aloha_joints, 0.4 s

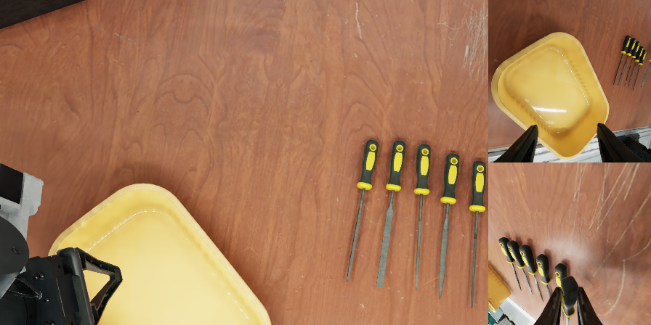R joints -5 130 105 -73 -28 -13, 412 -267 44, -9 47 -88, 6 -88 -47, 17. L joints -36 50 44 -51 5 -58, 181 157 153, 38 -38 -85, 25 -84 49, 59. Camera 144 0 756, 28 5 -96, 18 -98 0
[-0.627, 0.881, 0.769, -0.896, 0.080, -1.011, 0.63, -0.090, 2.274, 1.834, -1.271, -0.483, -0.221, 0.18]

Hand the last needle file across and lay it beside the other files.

[-0.627, 0.881, 0.769, -0.896, 0.080, -1.011, 0.64, -0.100, 2.312, 1.810, -1.266, -0.481, -0.232, 0.00]
